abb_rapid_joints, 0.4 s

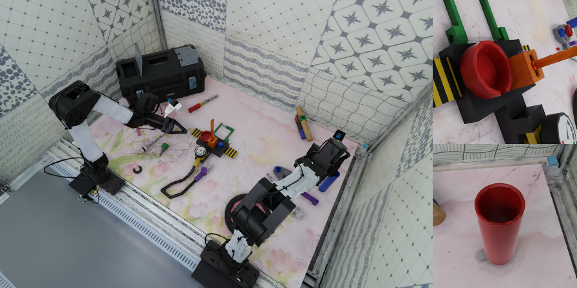R joints -16 96 67 -7 -7 -5, 475 -418 169, 79 -10 -60, -12 -99 0, 67. L joints -7 95 33 23 50 -22, 332 132 80, 38 -83 -40, -37 -53 76, 69. Camera -131 -339 964, 46 30 -84, 54 -84 0
T_ROB_R: MoveAbsJ [-16.3,96.3,67.0,-6.9,-7.4,-5.4], vmax, fine, tool0;
T_ROB_R: g_MoveTo 66.6;
T_ROB_L: MoveAbsJ [-7.3,95.1,32.8,23.1,50.4,-22.5], vmax, fine, tool0;
T_ROB_L: g_MoveTo 69.5;

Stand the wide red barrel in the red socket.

T_ROB_R: MoveAbsJ [-16.6,99.4,70.2,-4.6,-8.3,-5.4], vmax, fine, tool0;
T_ROB_R: g_MoveTo 67.6;
T_ROB_L: g_MoveTo 70.3;
